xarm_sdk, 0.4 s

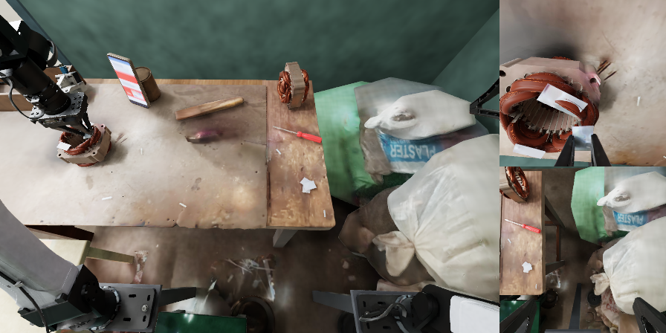R 276 -353 303, 47 0 -88, -1 -100 -1, 95. L 377 430 95, -2 -1 -100, 18 -98 1, 17. Camera 53 6 543, 46 2 -89, 2 -100 -1
right.set_servo_cartesian([275.8, -352.5, 302.9, -179.7, -28.0, -0.5])
right.set_gripper_position(849)
left.set_servo_cartesian([376.5, 429.6, 95.3, 179.5, 1.3, 10.4])
left.set_gripper_position(152)

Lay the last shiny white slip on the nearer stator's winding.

right.set_servo_cartesian([275.7, -352.5, 303.0, -179.7, -28.0, -0.5])
right.set_gripper_position(850)
left.set_servo_cartesian([377.6, 429.7, 96.3, 179.5, 1.3, 9.9])
left.set_gripper_position(272)
